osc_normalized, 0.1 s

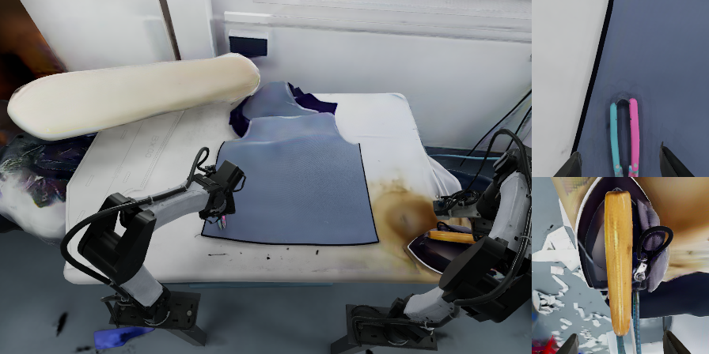R 225 -485 186, -2 -18 -98, 99 -14 0, 59. L 297 190 45, 33 10 -94, 28 -96 0, 53. Camera -143 19 934, 53 3 -84, 7 -100 1

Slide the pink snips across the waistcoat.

[0.000, 0.000, 0.000, 0.003, -0.003, 0.002, -0.26, 0.000, 0.000, 0.000, 0.000, 0.000, 0.000, -0.14]
